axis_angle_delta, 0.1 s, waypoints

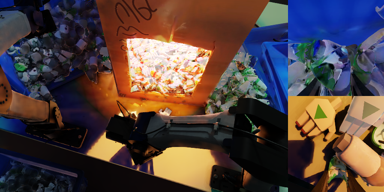R 14 -1 13, 0 -2 -100, 68 -73 1, 30. L 311 478 145, 46 51 -73, 69 -72 -6, 47. Camera -113 -30 717, 41 12 -90, 27 -96 0

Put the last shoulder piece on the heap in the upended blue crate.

right position: 0.1 1.5 4.7; rotation: -0.22 -0.05 -0.98 0.3; gripper: 2.5
left position: 0.5 -0.8 5.7; rotation: 0.41 -0.89 -0.18 5.7; gripper: 4.8
